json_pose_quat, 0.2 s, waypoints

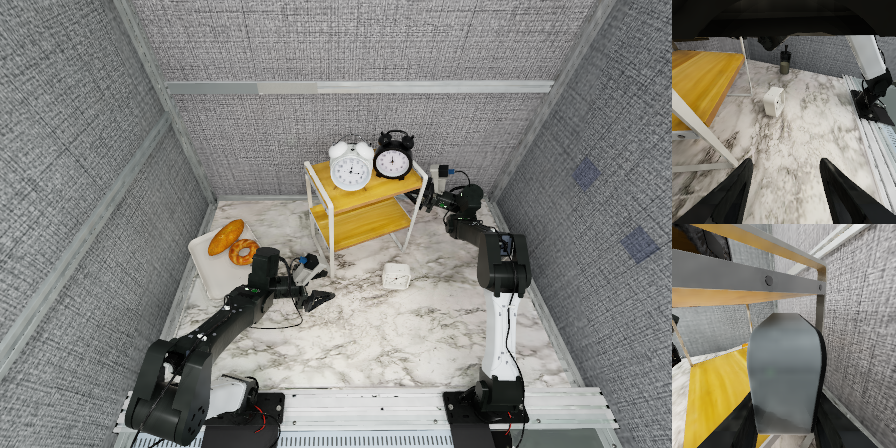R 573 -163 230, 35 93 13, 94 -34 -6, 45. L 266 95 160, 24 -91 -35, -95 -29 10, 71. Camera -120 72 880, 64 0 -77, -1 -100 0
{"right": {"position": [0.573, -0.163, 0.230], "rotation": [0.448, -0.554, -0.359, -0.602], "gripper": 0.045}, "left": {"position": [0.266, 0.095, 0.160], "rotation": [0.372, 0.677, -0.465, 0.432], "gripper": 0.071}}

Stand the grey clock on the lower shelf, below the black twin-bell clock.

{"right": {"position": [0.579, -0.143, 0.221], "rotation": [0.483, -0.551, -0.378, -0.566], "gripper": 0.000}, "left": {"gripper": 0.072}}
